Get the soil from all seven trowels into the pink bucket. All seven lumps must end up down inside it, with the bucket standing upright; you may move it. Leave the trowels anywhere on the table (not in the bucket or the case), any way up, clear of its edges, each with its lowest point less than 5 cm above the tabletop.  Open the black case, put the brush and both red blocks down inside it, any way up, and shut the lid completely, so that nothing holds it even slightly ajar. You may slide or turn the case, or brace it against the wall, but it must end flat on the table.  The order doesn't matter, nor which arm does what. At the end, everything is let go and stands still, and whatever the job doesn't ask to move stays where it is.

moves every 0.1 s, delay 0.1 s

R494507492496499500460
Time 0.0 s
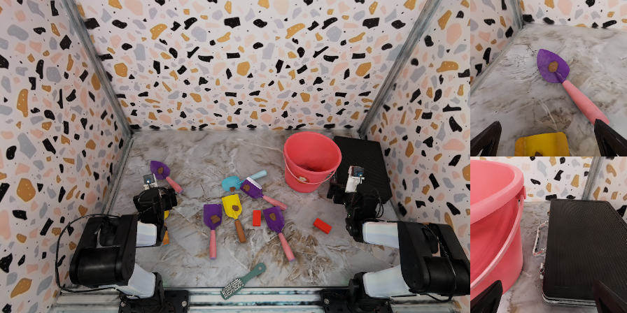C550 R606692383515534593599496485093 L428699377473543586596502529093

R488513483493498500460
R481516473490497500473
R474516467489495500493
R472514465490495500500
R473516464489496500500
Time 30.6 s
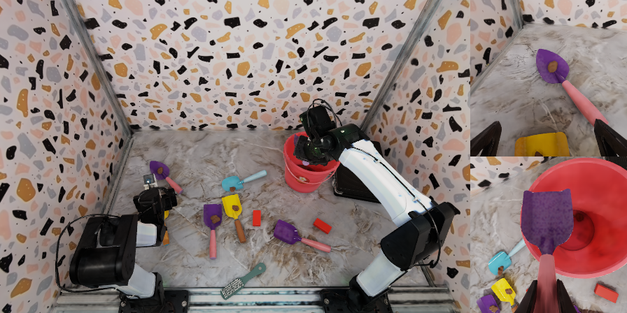C550 R560657385500583555595518473019 L428699377473543586596502529093

R508497500506505491490
R507501498504504492490
R505501497503502494490
R506502498502502495490
R508502500502503496490
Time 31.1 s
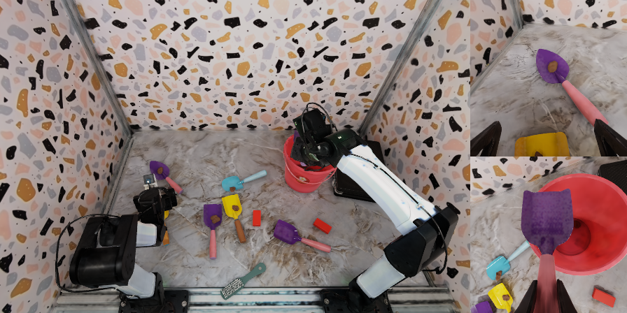C550 R559653383506578563596514474019 L428699377473543586596502529093

R508503500501503496490
R508504500501502496490
R507504500501502496490
R506503500501502497490
R504501501
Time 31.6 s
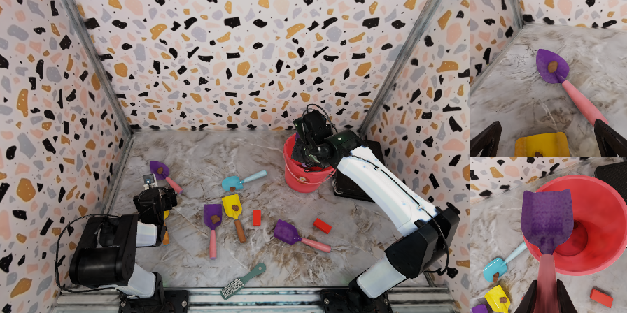C550 R560654383509577563595512473019 L428699377473543586596502529093

R502500501
hold
hold
hold
hold
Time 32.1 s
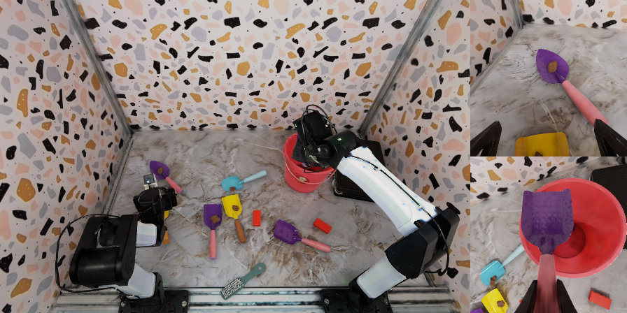C550 R561654384510576564595511472019 L428699377473543586596502529093

R485498496503493501490
R470495493506487502490
R469494493507486502490
R464491493508483503490
R462492493509481503490
R458496491510477503490
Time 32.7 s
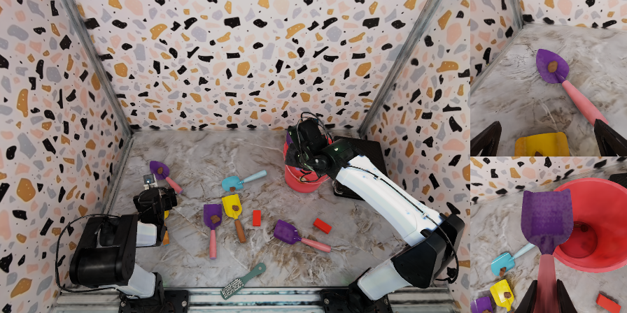C550 R552652380501572570598513485019 L428699377473543586596502529093

R456498490511474504490
R463504492511473504490
R469507493512471504490
R476513493513470504490
R481517493513469503490
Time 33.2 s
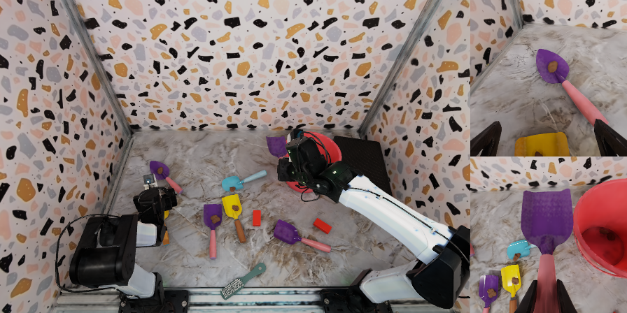C550 R541658374479564574598514515019 L428699377473543586596502529093

R487520495513469503490
R492521498514469502490
R495522498514469502490
R496521497514469502490
R496520497514470502490
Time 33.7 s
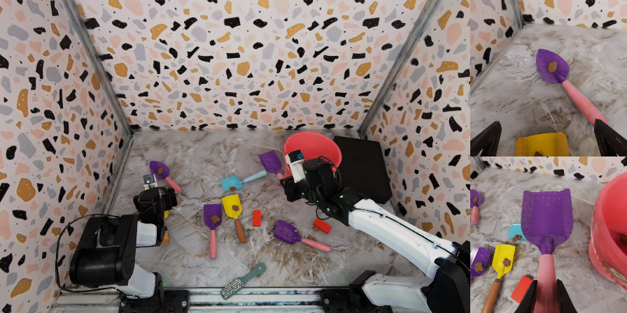C550 R544674370459559569589510544019 L428699377473543586596502529093

R497520497514470503490
R498520496514470503490
R499522496514470502490
R499526496513471502490
R499530495511471501490
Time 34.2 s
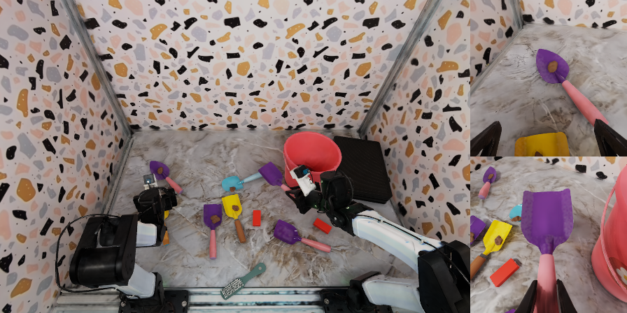C550 R550688368443554562575504566019 L428699377473543586596502529093

R501530494511472501490
R501529495511474501490
R501530496510477502490
R500528497509480502490
R498531496506484503490
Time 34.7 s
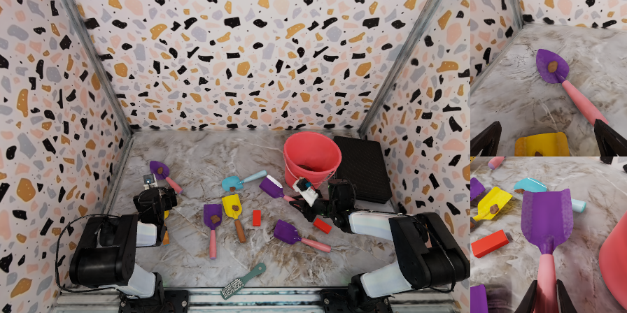C550 R555704368432553551559498581019 L428699377473543586596502529093

R496533494504488503490
R494524494502490504490
R494516492500492504490
R494509493499493505490
R494506492498494505490
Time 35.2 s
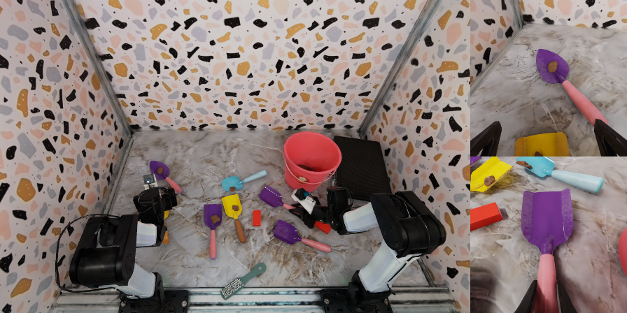C550 R556715367430554547553495585019 L428699377473543586596502529093

R495507491497494505490
R495504491498495505532
R495503492498495505532
R495504491497495505526
R495505491496495504500
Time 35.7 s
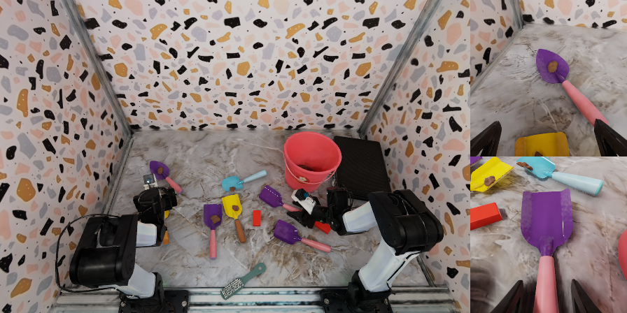C550 R556716367429552547552494585049 L428699377473543586596502529093

R496505491496496503500
R496503493497496503500
R498502495498498502500
R498483493
R499463490
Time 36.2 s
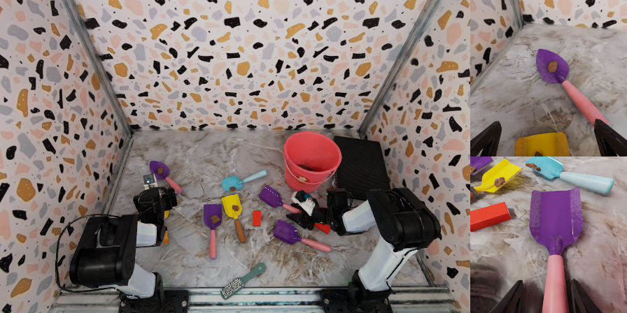C550 R555717365426551543549498587050 L428699377473543586596502529093

R491452481496499495500
R484453473492498490500
R473474482490496485500
R471492495490496482500
R472504508492497480500
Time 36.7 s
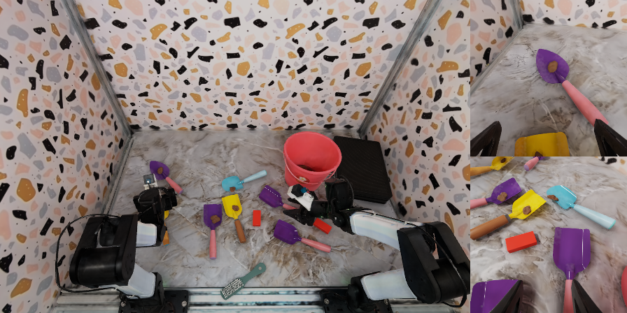C550 R546698360425554537541494591050 L428699377473543586596502529093

R473505512495497480500
R471501514498496480500
R470499515500495480500
R470498515500494480500
R472499514500492478500
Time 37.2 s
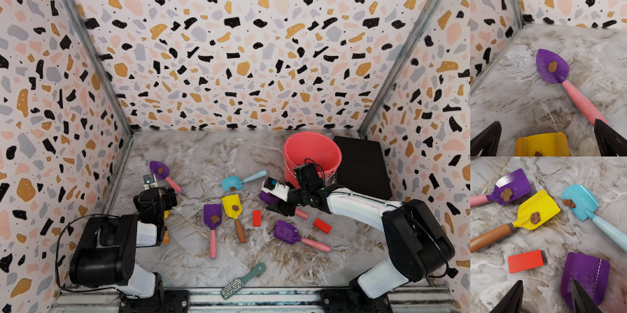C550 R532697363432569527530492595050 L428699377473543586596502529093

R475500513500491477500
R478501512499489475500
R482502511499488473500
R488503514499486472500
R493503515499485471500
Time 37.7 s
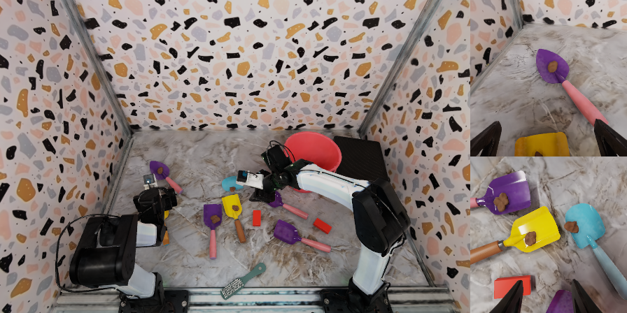C550 R515696371447583516510487599050 L428699377473543586596502529093

R503504522500484472500
R511504527502482472500
R524507528503483475500
R533509528503485477500
R540509529503487479500
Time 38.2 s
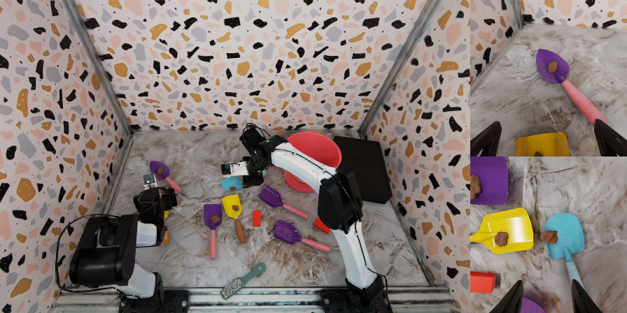C550 R509696384464593512487483598050 L428699377473543586596502529093

R541509532503488481500
R537510529504489482500
R533510523503490484500
R529510516502492485500
R523511511501494488500
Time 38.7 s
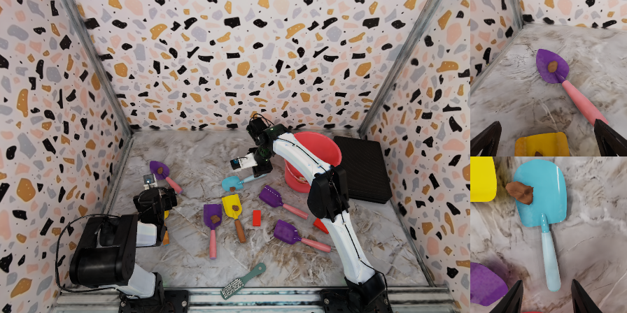C550 R520699398477596514472480594050 L428699377473543586596502529093

R518512507501495490500
R515513505501497491500
R512511505501498492500
R511511506501499493500
R511511506501499494500
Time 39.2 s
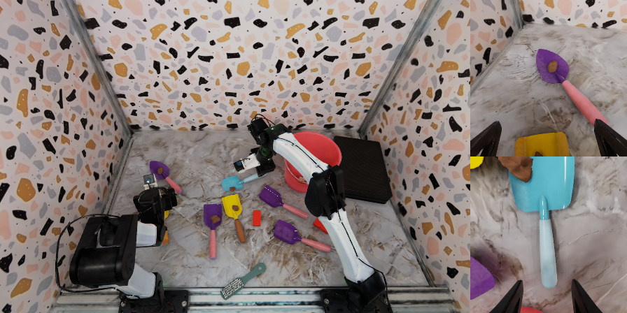C550 R525703402483598513464481591050 L428699377473543586596502529093

R511509508502500494500
R510506507503500494500
R509507505502500495500
R508508503501500495500
R508508501500501495500
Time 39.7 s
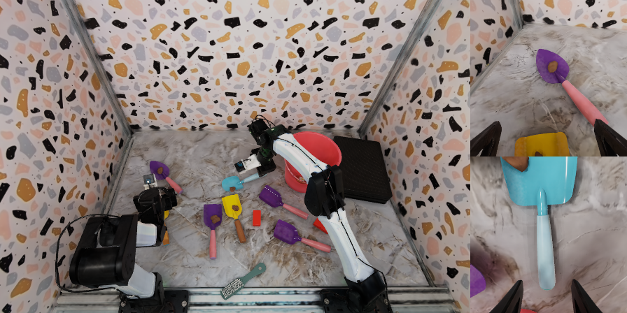C550 R526705403484598514463481591050 L428699377473543586596502529093

R508506500500501495500
R508506500500501495500
R508506499500501495500
R508506499500501495500
R507504499500501495500
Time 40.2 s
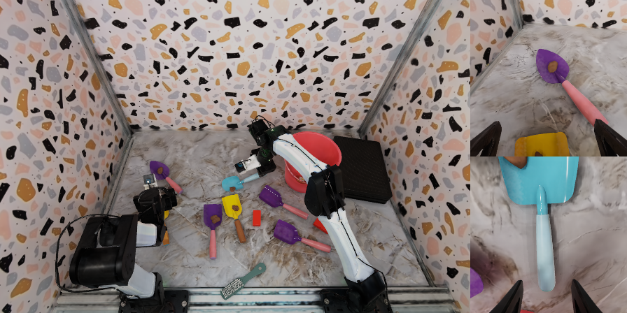C550 R526706403485598514462481591050 L428699377473543586596502529093

R505501500500501497500
R502500500
R501500500
R500499500
hold
